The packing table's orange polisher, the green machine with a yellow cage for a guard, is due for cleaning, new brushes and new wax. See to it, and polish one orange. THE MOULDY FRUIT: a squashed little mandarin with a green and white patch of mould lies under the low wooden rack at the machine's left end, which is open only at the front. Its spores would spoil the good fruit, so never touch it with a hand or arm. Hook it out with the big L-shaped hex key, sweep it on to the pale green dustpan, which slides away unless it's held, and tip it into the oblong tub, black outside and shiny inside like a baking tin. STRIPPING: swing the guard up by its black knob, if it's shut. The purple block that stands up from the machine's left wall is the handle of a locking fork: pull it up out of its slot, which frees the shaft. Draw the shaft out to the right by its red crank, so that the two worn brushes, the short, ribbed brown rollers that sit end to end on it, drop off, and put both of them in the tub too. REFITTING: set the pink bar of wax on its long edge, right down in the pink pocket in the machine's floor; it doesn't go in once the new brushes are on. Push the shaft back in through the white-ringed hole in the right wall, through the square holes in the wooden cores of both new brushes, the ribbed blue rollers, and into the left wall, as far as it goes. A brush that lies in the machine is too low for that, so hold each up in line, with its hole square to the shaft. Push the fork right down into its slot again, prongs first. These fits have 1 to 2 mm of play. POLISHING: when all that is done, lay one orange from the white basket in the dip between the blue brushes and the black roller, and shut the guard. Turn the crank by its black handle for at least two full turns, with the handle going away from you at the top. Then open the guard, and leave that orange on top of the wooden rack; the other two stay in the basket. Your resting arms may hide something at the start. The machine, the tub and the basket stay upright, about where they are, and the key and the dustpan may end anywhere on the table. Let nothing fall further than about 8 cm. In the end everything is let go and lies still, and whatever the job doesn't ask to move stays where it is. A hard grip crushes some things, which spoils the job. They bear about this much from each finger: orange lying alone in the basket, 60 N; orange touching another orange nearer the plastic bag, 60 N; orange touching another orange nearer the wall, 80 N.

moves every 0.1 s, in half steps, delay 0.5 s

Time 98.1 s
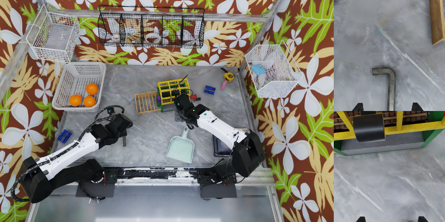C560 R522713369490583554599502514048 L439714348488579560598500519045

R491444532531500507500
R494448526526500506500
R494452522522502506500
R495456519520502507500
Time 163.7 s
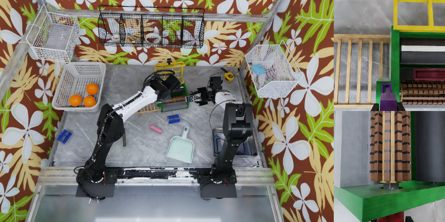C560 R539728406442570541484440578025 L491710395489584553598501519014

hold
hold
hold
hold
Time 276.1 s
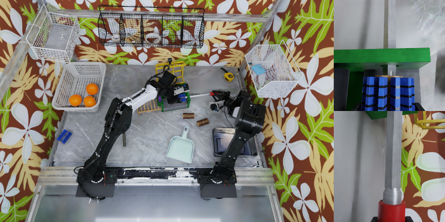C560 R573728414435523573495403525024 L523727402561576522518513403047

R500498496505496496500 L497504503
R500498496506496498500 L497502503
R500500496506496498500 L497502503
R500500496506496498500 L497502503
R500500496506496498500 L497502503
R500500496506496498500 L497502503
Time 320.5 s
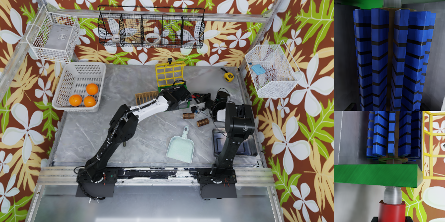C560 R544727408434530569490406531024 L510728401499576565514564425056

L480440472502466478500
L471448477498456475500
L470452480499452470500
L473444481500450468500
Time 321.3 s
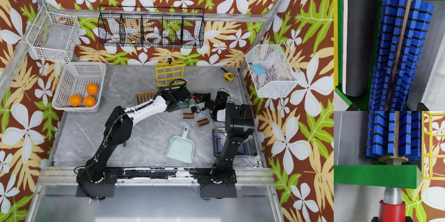C560 R544727408434530569490406531024 L507719393496578563533560427055

L468460496503446466500
L468460500503446466500
L465464504503446466500
L464462506503446464500
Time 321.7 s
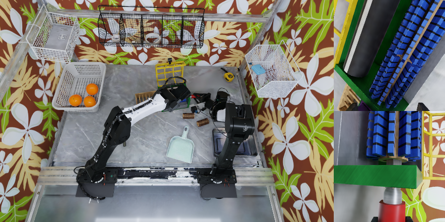C560 R544727408434530569490406531024 L505714392494579561558553438055

L464464506503446464494
L466464506501446465494
L469464504500448463500
L468464502500448463500
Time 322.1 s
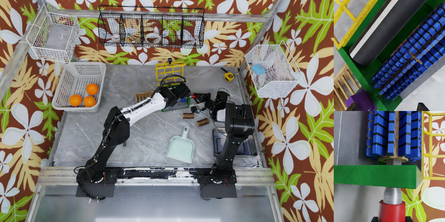C560 R544727408434530569490405531024 L503712391492580560578542454055

L468474500499448466500
L469474498499450466500
L478472498500462474500
L478474498501464476500
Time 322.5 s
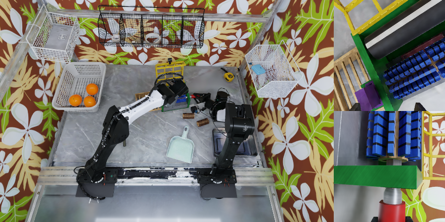C560 R544727408434530569490405531024 L499710393490580558592530476050

L478472498501464476500
L476472499499466477500
L476472499500470478500
L478472498499476483500
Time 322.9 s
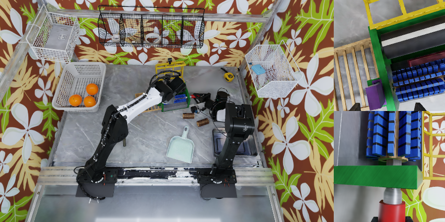C560 R544727408434530569490406531024 L496710394488582556599516497050

L481474497499482487500
L484474494499488492500
L487472495500492494500
L487472495500494496500
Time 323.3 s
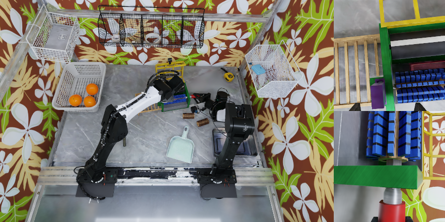C560 R544727408434530569490406531024 L495709395489583554599506511050

L488472496501494497500
L486474497
L486474497
L485476495
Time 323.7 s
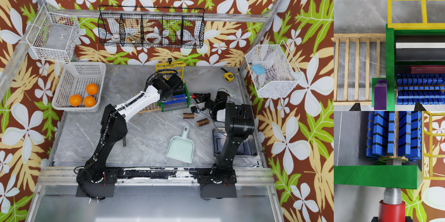C560 R544727408434530569490406531024 L494709395489584553599502517050

L485476495
L485476495
L485476495
L485476495
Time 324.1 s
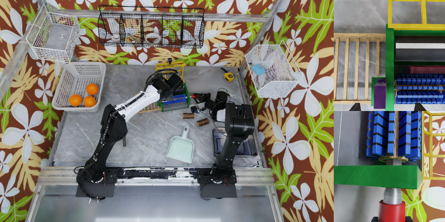C560 R544727408434530569490406531024 L494709395489584553598502518050

L485476495
L488478496
L491480499
L494488500
L496496502
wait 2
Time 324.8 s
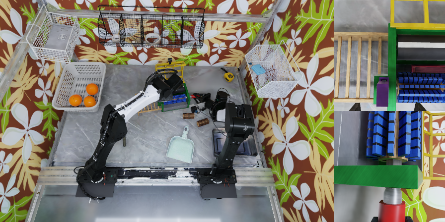C560 R544727408434530569490406531024 L493707394489584552598502519050

hold
hold
L498512505500500500494
L497522508500500500494
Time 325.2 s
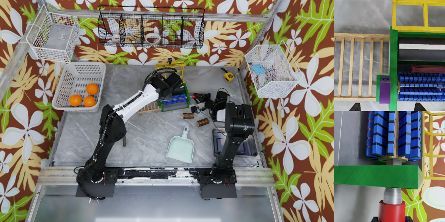C560 R544727408434530569490406531024 L493706394489584553598501519050

L496538510500500500494
L498548510
L499548509
L504534509
L505528507
L506526504
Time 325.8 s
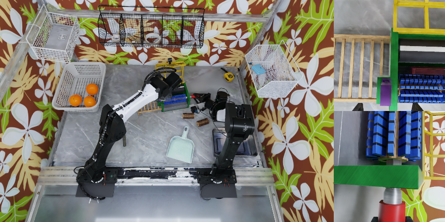C560 R544727408434530569490406532024 L492708395488584552598501520043

L504528500
L504528500
L504522500
L504522500
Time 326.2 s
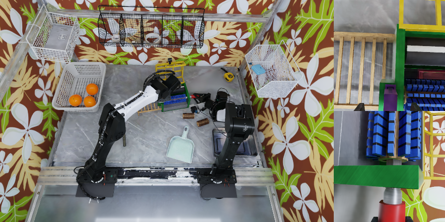C560 R544727408434530569490406532024 L491713396488584553598501521042

L504522498
L501520497
L501516497
L501512497
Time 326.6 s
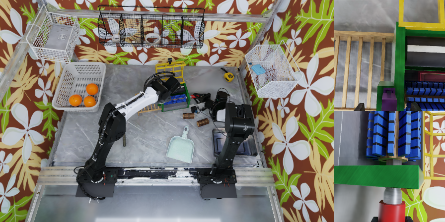C560 R544727408434530569490406532024 L492716396488584553598501521042

L501510497
L501510497
L501508497
L501506497
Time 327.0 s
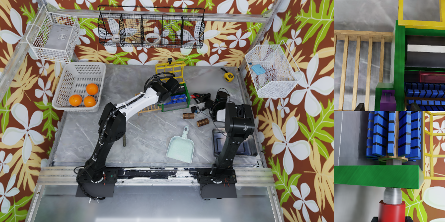C560 R544727408434530569490406532024 L492717396488584553598500521042

L501504497
L501504497
L501504497
L501504497
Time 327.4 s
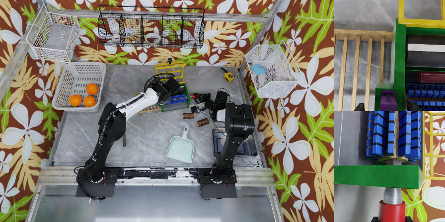C560 R544727408434530569490406532024 L492718396488584553598501521042

L501504497
L501504497
L501504497
hold
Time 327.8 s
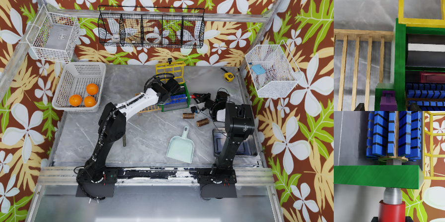C560 R544727408434530569490406532024 L492718396488584553598500521042

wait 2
L502500499500502500494
L502500499500502500494
L502500499500500500487
L502500499500500500487
L502500499500500500487
L502500499500500500487
L502500499500500500487
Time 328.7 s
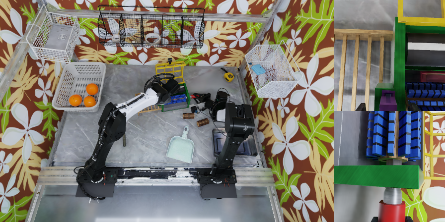C560 R544727408434530569490406532024 L492719396489584553598501520037

L502500499500500500490
L500500500500500500491
L500500500500500500495
L500490500500500500495
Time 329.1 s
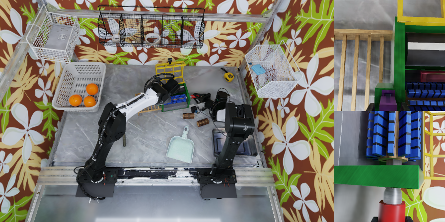C560 R544727408434530569490406531024 L492719396489584553598501520017

L500482500500500500495
L500468500500500500504
L500456500
L498458501
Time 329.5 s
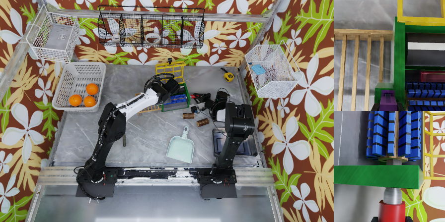C560 R544727408434530569490406531024 L492719396489584553598501520014

L497470499
L497484499
L497490499
L500492500
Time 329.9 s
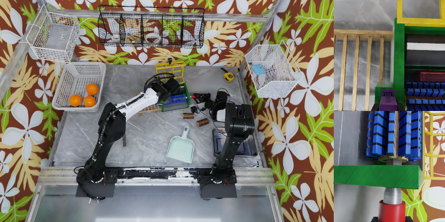C560 R544727408434530569490406531024 L492716396489584553598500520014

L500490500
L500490500
L500492500
L501490502
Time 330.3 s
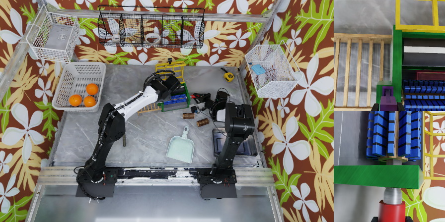C560 R544727408434530569490406531024 L492713396489584553598501520014

L500492500
L500492500
L499492503
L501492502
L501492502
L500492500
L498494501
L501494502
L501494502
L501494502
L500494500
L501494502
L501494502
L501494502
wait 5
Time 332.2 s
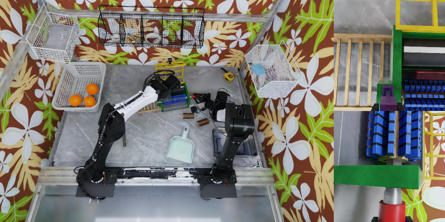C560 R544727408434530569490406531024 L492712396489584553598501520014

L500506500
R495500498 L498506501
R488500498 L500506500
R481498497 L500506500
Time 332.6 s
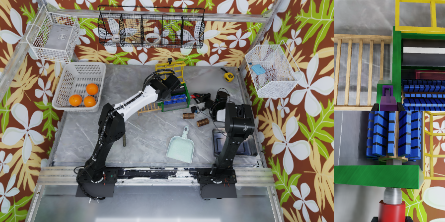C560 R544727408434530569490406531024 L492711396489584553598500520014

R476498495 L498506501
R481498495 L500506500
R480498493 L500506500
R477500492 L498506501
R473500492 L498506501
R470498491 L500506500
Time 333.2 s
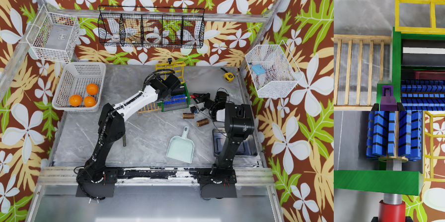C560 R542727408434530568489406531024 L492711396489584553598500520014

R465498489 L500506500
R467498488 L500506500
R467498488 L498506501
R469500487 L498506501
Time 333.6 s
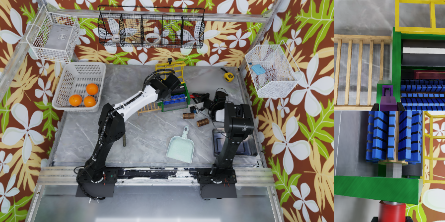C560 R542727408434530569489405531024 L492711396489584553598500520014

R468500485496496502500 L500506500
R468498485496496502500 L498506501
R468500485496494502500 L498506501
R468500485497494503500 L500506500
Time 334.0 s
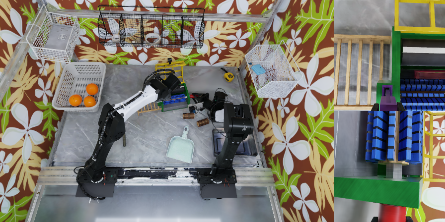C560 R542727408436530571489405530024 L492711396489584553598500520014

R468500485497494503500 L500506500
R468500485497494503500 L498506501
R468500485497494503500 L498506501
R468500485497494503500 L500506500
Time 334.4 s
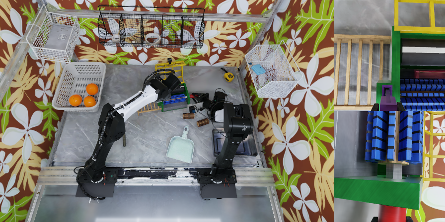C560 R542727409436530571489405530024 L492711396489584553598500520014

R468500485497494503500 L500506500
R468500485497494503500 L498506501
R468500485497494503500 L500506500
R468500485497494503500 L500506500
R468500485497494503500 L498506501
R468500485497494503500 L500506500
R468500485497494503500 L500506500
R468500485497494503500 L498506501
R468500485497494503500 L500506500
R468500485497494503500 L500506500
R468500485497494503500 L498506501
R470500484497494503500 L498506501
R468498485497494503500 L500506500
R469500483497494503500 L498506501
R470500480497494503500 L498506501
R469500478497494503500 L500506500
R470500475497492503500 L500506500
R471500473495492504500 L500506500
R467500473494492502500 L498506501
R465500473494492502500 L500506500
R463500472495492504500 L500506500
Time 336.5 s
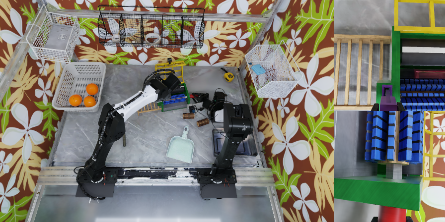C560 R542727409437530572489405530024 L492711396489584553598500520014

R461500475493492505500 L500506500
R468502474493494505500 L498506501
R466502475493492505500 L498506501
R468502474495492504500 L500506500
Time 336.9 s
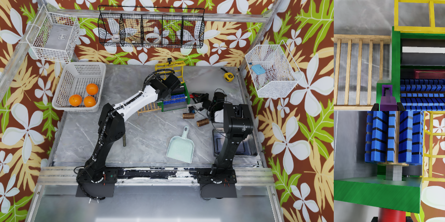C560 R541727408437530572489405530024 L492711396489584553598500520014

R468500474495492504500 L500506500
R468500474493492505500 L498506501
R466500475493492505500 L498506501
R468502474493492505500 L500506500
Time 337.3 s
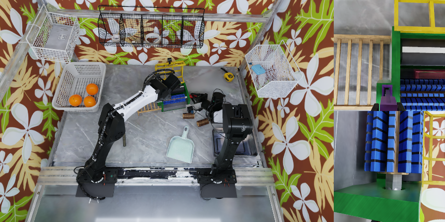C560 R540727408437530572489405530024 L492711396489584553598500520014

R466502475493492505500 L498506501
R468502474493490505500 L500506500
R468500474493490505500 L498506501
R466502475493490505500 L500506500
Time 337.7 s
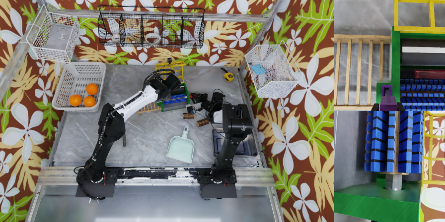C560 R540727408438530572489405530024 L492711396489584553598500520014

R468500474493490505500 L500506500
R468502474493490505500 L498506501
R466500475493490505500 L498506501
R468500474493490505500 L500506500
R468500474493490505500 L500506500
R468500474493490505500 L498506501
R468502474493490505500 L498506501
R466502475493490505500 L500506500
R468500474493490505500 L500506500
R468502474493490505500 L498506501
R468502474493490505500 L500506500
R468500474493490505500 L500506500
R468500474493490505500 L500506500
R468500474493488505500 L500506500
R468500474493488505500 L498506501
R468500474495488504500 L498504501
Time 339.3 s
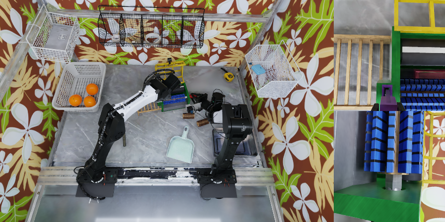C560 R540727408438530573489405530024 L492711396489584553598500520014

R472502479495490504500 L500518500
R478502483497492503500 L500530500
R478502483497492503500 L500530500
R479500485497492503500 L500530500
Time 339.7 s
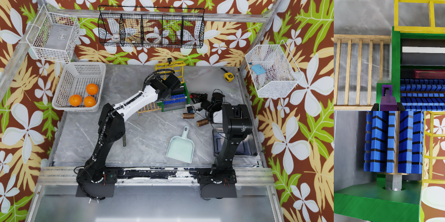C560 R540727408439530573489405530024 L492711396489584553598500520014

R481502486497494503500 L500526500
R481502486496494502500 L500530500
R482500488496494502500 L502526499
R485502489496494502500 L500522500
R485500489496494502500 L500522500
R482500488496494502500 L500524500
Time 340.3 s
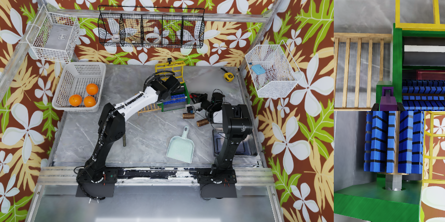C560 R540727408439530573489405530024 L492715396489584553598501520014

R482502488496494502500 L500522500
R484502487496494502500 L499518498
R482500488496494502500 L498518496
R482502488497494503500 L498518496
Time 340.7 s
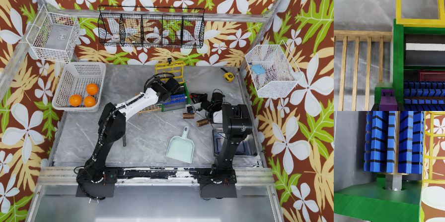C560 R540727408439530573489405530024 L492718396489584553598501520014

R484500487496494502500 L498518496
R484500487496494502500 L498518496
R483500490496494502500 L498518496
R485502489497494503500 L498518496
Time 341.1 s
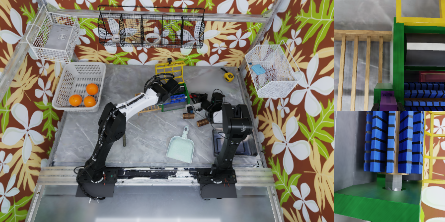C560 R540727408439530573489405530024 L492719396489584554598500520014

R482500488497494503500 L498518496
R482500488496494502500 L498516496
R482502488496494502500 L498516496
R485502489496494502500 L498516496
R485500489496494502500 L498516496
R483500490497494503500 L498516496
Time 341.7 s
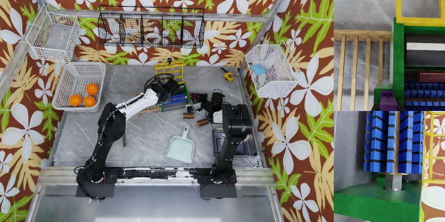C560 R540727408439530573489405530024 L492719396489584554598500520014

R482500488497494503500 L498516496
R482500488496494502500 L498516496
R482502488496494502500 L498516496
R484502487496494502500 L498516496
R484502487496494502500 L498516496
R485500489496494502500 L498516496
R485500489497494503500 L498516496
R482500488497494503500 L498516496
R482500488496494502500 L498516496
R482500488496494502500 L498516496
R484502487496494502500 L498516496
R485500489497494503500 L498516496
R488502492498496501500 L499512498
R492502497498498501500 L499508498498500501500
R495502498 L499506498
R498502501500500500500 L500502500
R497502499500500500527 L500502500500500500527
R497502499500500500527 L500502500500500500527
R500502500500500500517 L500502500500500500517
R504502500
R507504501
R507502501
R516494491 L501482497
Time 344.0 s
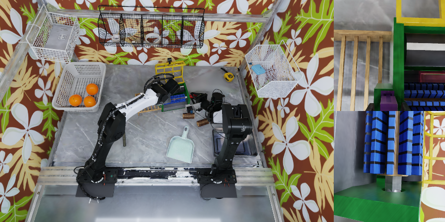C560 R539727408438530573489405530050 L492719396489583554598500520039

R525486481 L500468494
R538472461495504498500 L492438490501496497500
R548460443490506496500 L482410488502492495500
R537468448481508491500 L455414497503482492513
R517488458470510486500 L427426502504472488513
R506518467464510487500 L419442508504470488507
R503532471456514483500 L410456512504466488510
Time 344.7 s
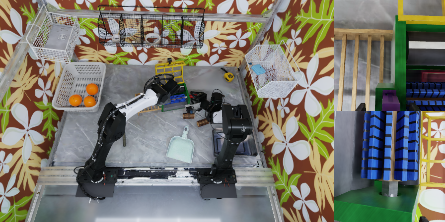C560 R540724406438529573489405529050 L491718396488584553598501520040

R507526475456518482500 L411468511504464488510
R510518476459518480500 L418474506504466488506
R512512476459520480500 L415472509504464488511
R514518470457522479500 L413466510505464485511
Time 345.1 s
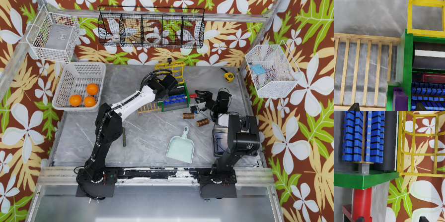C560 R543715400441535573488407534050 L484709397486584553596497529052

R513520469456522482500 L418466510506464484506
R514520466455522480500 L414468507506464484509
R516520465455524480500 L415470509506464484508
R516520465457522481500 L421472509505466487500
